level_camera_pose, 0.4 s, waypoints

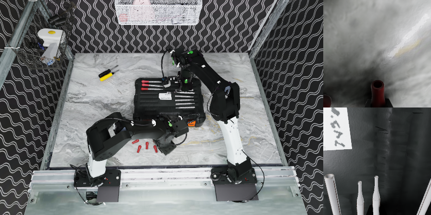R 127 852 578, 1 100 4, -1 -4 100, 5. L 23 931 285, 0 100 0, 62 0 -79, 10. Camera 944, 1 88 48, 100 -2 0
R532713394501600504499496600005 L506733321500600500562500421010

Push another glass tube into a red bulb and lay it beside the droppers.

R531707395497600509502491600000 L505728321499600500562500422000
